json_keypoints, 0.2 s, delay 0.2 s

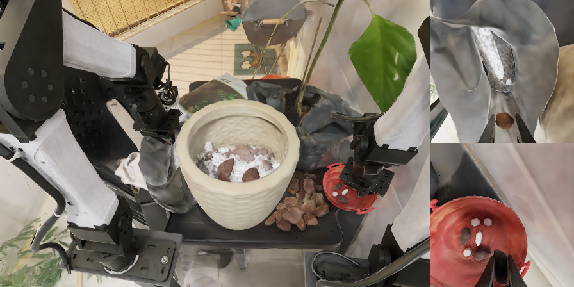R 280 -294 77, 21 -29 -93, -49 -86 16, 13. L 287 219 206, 11 -8 -99, -8 -99 7, 19. Camera -112 -13 707, 61 16 -77, 16 -98 -8
{"right": {"points": [254.9, -259.0, 188.6, 288.5, -279.7, 74.1, 272.4, -308.0, 79.3]}, "left": {"points": [273.9, 228.7, 325.3, 285.8, 200.0, 207.8, 288.8, 238.5, 205.0]}}

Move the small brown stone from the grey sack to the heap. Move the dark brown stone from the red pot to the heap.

{"right": {"points": [246.2, -246.8, 191.2, 277.4, -265.8, 76.5, 268.4, -283.5, 78.8]}, "left": {"points": [260.6, 241.4, 335.1, 275.0, 223.9, 216.9, 275.2, 243.8, 215.6]}}
